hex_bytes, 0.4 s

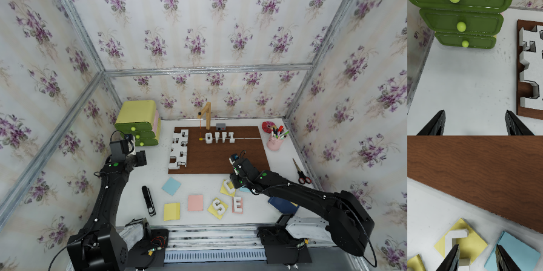R 145 775 379, -24 81 53, 92 1 40, 40. L -335 680 441, -12 71 70, 99 0 16, 68. Camera 866, -1 77 64, 100 2 0

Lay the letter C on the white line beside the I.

6F67687868567FA79E9828008008008008008004A4
